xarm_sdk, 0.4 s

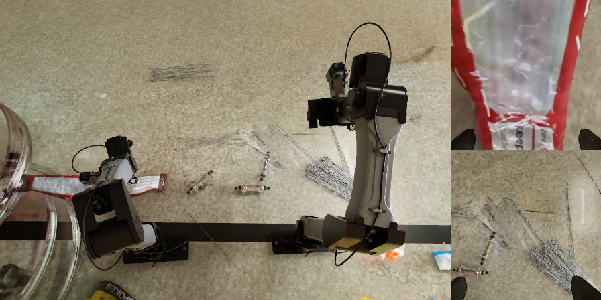R 273 -268 323, 49 2 -87, 2 -100 -1, 92. L 216 379 43, 8 51 -86, 99 5 12, 92. Camera -128 19 922, 46 -2 -89, -6 -100 -1
right.set_servo_cartesian([272.6, -268.0, 323.3, -179.4, -29.3, 1.1])
right.set_gripper_position(850)
left.set_servo_cartesian([216.4, 379.4, 42.9, 171.8, -30.1, 96.9])
left.set_gripper_position(845)

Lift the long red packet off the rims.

right.set_servo_cartesian([272.7, -268.0, 323.4, -179.3, -29.3, 1.1])
left.set_servo_cartesian([215.5, 384.0, 26.8, 173.9, -29.5, 95.2])
left.set_gripper_position(847)
